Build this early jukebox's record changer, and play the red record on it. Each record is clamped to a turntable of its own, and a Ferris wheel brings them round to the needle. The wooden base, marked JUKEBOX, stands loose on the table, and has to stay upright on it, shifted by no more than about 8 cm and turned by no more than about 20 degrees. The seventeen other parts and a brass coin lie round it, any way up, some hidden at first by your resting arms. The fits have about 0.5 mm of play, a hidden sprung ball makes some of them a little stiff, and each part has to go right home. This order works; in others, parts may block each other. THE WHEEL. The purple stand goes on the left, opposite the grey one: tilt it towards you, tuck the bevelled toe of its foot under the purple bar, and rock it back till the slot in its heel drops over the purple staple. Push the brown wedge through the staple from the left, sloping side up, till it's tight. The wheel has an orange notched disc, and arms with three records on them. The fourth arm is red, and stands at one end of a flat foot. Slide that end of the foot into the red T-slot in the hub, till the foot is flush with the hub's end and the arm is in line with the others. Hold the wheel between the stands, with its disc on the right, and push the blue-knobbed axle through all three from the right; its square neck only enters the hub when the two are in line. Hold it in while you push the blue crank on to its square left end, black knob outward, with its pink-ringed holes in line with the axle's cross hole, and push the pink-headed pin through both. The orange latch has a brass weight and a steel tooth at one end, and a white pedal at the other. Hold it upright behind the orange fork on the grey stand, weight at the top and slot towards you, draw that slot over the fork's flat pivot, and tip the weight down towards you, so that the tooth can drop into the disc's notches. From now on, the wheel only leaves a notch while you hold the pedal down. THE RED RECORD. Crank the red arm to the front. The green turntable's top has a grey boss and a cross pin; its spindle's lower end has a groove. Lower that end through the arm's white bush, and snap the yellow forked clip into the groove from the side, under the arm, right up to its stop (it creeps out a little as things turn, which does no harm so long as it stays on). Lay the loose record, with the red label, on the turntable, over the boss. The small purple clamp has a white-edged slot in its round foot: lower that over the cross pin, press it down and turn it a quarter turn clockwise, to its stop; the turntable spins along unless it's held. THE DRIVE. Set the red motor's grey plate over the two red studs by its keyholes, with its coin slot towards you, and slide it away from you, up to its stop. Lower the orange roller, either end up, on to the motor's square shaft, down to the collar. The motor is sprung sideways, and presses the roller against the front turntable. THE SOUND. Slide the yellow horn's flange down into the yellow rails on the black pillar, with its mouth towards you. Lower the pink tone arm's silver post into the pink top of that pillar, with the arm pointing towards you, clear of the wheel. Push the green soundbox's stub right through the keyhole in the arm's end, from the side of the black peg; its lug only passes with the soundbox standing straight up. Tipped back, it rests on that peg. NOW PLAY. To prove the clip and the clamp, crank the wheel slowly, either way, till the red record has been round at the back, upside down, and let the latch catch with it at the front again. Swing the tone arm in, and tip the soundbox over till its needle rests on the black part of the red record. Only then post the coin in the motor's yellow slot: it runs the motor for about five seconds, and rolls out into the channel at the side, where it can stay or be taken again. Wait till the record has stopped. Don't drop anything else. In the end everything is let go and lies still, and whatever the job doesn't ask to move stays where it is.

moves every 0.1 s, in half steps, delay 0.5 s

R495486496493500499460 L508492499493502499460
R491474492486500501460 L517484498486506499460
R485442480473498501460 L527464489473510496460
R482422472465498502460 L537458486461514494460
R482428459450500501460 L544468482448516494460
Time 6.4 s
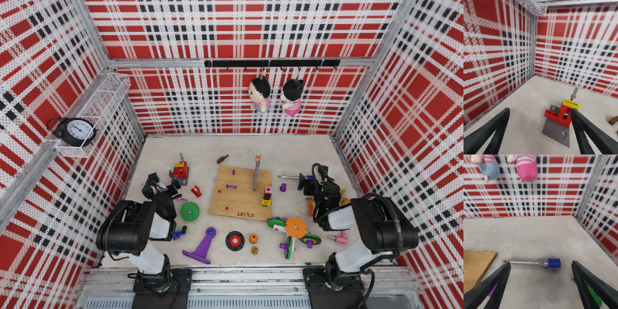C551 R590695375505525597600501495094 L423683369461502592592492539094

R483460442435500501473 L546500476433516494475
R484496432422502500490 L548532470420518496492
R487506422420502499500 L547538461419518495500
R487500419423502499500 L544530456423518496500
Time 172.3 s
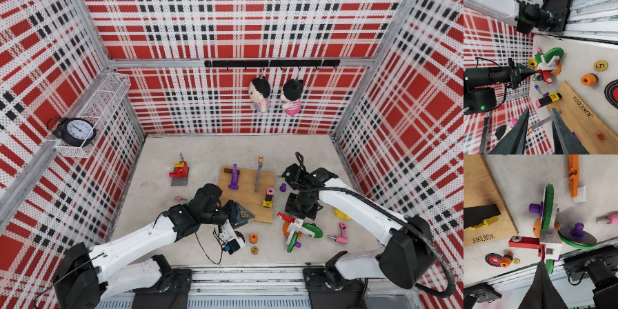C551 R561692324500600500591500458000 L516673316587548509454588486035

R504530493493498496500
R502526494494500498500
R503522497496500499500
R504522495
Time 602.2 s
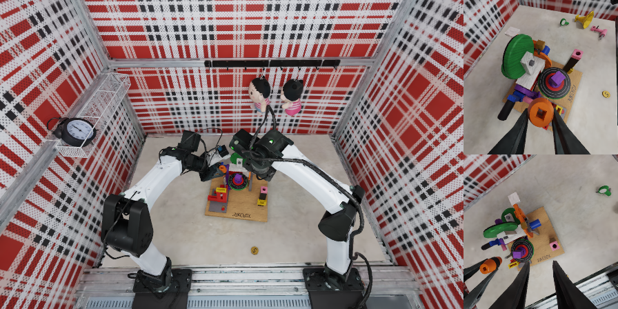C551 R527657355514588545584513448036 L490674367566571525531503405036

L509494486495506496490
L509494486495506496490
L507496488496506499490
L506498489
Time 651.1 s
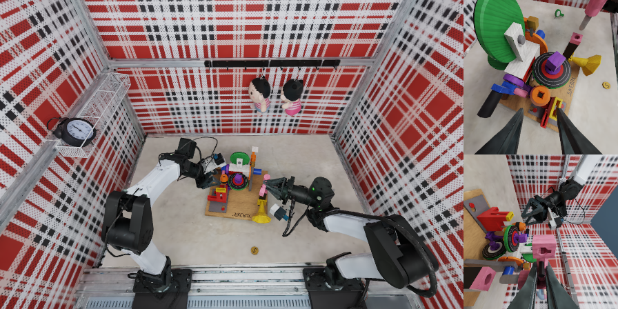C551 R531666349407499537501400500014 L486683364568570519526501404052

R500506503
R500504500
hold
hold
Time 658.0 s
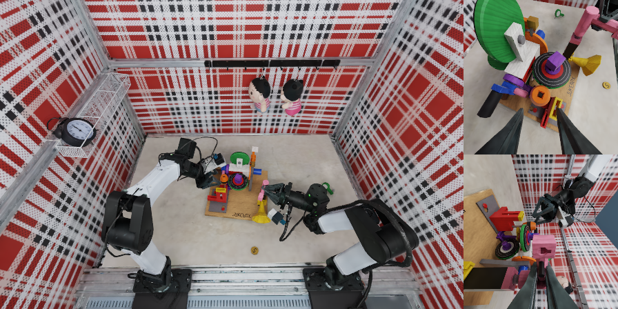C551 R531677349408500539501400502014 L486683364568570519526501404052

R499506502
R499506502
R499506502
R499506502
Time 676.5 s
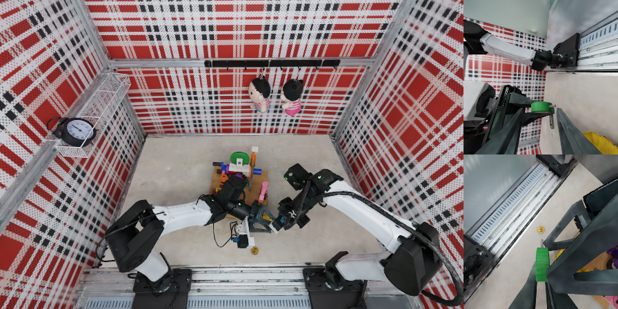C551 R541682312451583474441490580012 L536675309589525461470595492052

L511504509
L511504509
L509502508
L506496505
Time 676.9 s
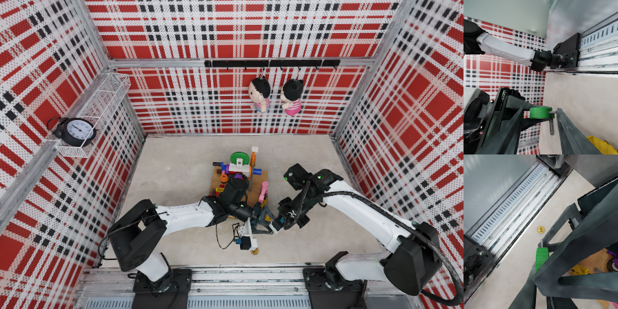C551 R541682312451583474441490580012 L537676308589525461469595492052

L505492504
L503494503
L503496503
L500498503
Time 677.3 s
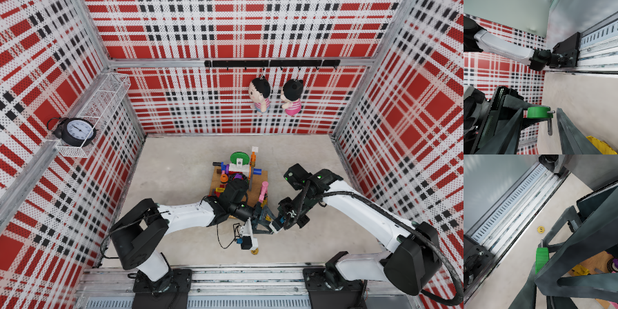C551 R541682312451583474441490580012 L538677309589526462468594490052

hold
hold
L500500503501500498460
L500500503501500498460
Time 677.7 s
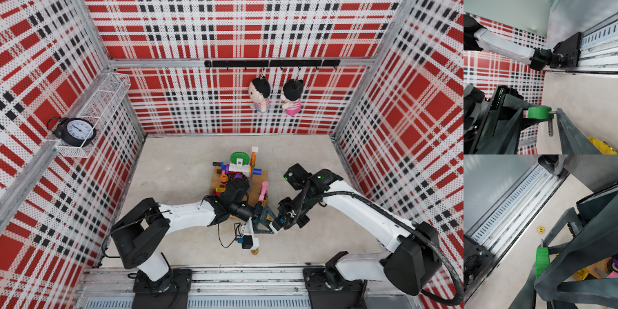C551 R541682312451583474441490580012 L538677309589525462468594489052

L499502502500500500467
L500500500500500500468
L500500500500500500468
hold
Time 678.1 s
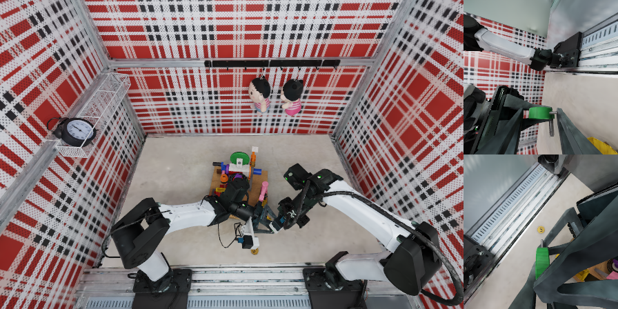C551 R541682312451583474441490580012 L538676309589525462469594489043

hold
hold
hold
hold
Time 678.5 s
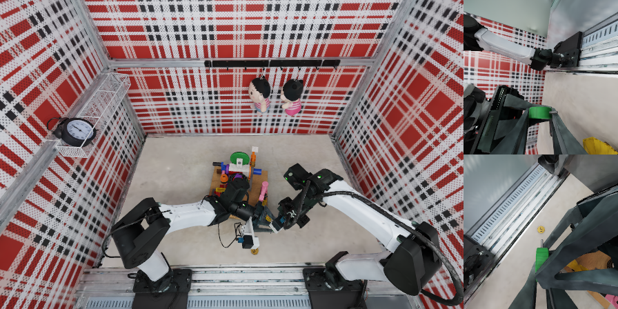C551 R541682312451583474441490580012 L539676309589525462469594490033

R500500500502500501514
R500500500502500501512
R500500500500500500510
hold
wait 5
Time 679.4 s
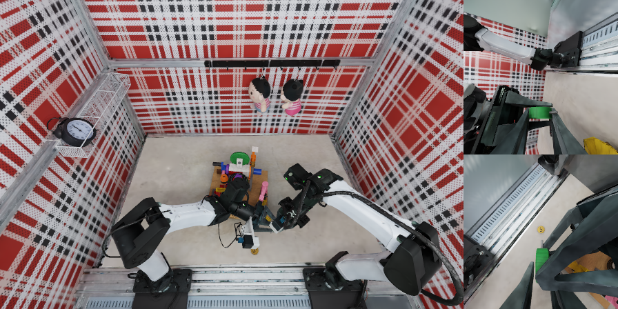C551 R541682312451583474441490580023 L539676310589525462469595490033

hold
R502498501 L499498507495496503490
R505494504 L502496517489490507490
R509488505 L506492528479482513490
R512482505 L508490538470474517490
R513478503 L509490549464468522490
R513478500 L508494556460462524490
R514478496 L507498560456458528490
R515480491498492499500 L507502570449452533490
R516480493501490498500 L508506579443446538490
R518482491504488495500 L507512589436438543490
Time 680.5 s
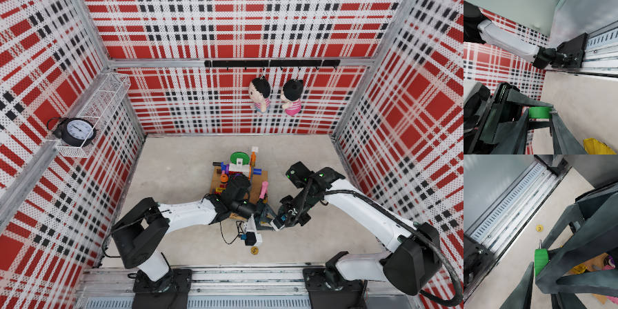C551 R542680315450583477443488581023 L540673312590525464466592479033

R517478496502486494500 L505518598432432548490
R512466492494490498500 L506518603444432542490
R500444500483500504500 L504522605457436537490
R489428504475510511500 L498528602464440535490
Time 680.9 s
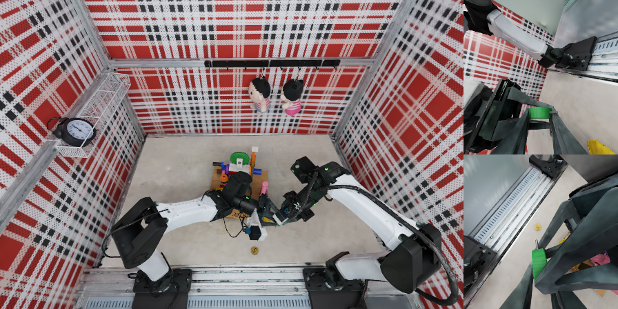C551 R544676316447582477447490584023 L542669313590524465465589471033

R485440490474506512500 L494538589475450531490
R482458472476502514500 L492548569484460526490
R483474452477498512500 L492550553492470522490
R482476449477496512500 L491550549495472519490
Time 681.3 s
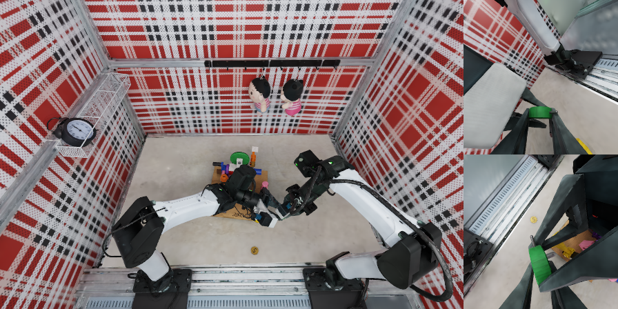C551 R547673322451586483447487584024 L544666318591530471458570442033

R482474449477496512500 L491550549498474519490
R482474449479496513500 L491550549499474517490
R482474449479496513500 L491550549499474517490
R482474449479496513500 L491548549499474517490
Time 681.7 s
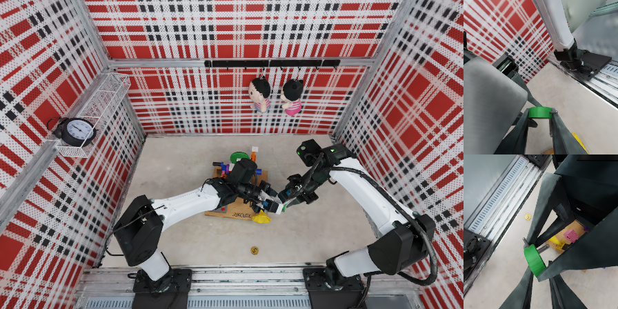C551 R548668328451586485451488586024 L545664324592533478462560430033

R485476452479494513504 L491548549499474517490
R490476453479494513500 L491548549499474517490
R496476458479494513500 L491548549500474518490
R499476463480494515500 L491548549502476517490
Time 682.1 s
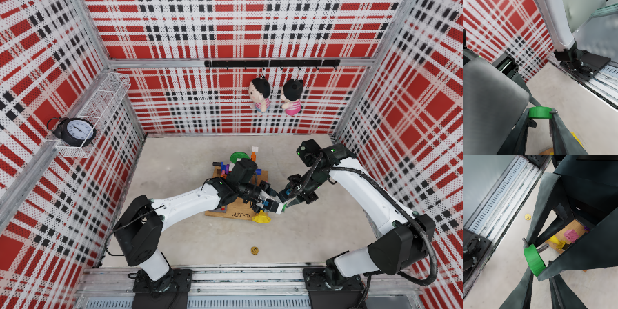C551 R548668328451586485451488587024 L545664324592534478462558429033

R507478467480494512500 L492546548500476516490
R510482469481494510500 L491542542500478516490
R514484473481496510500 L491534536500482513490
R519486474481496508500 L491526529501486508490
R519488477476504507500 L493514518501490506490
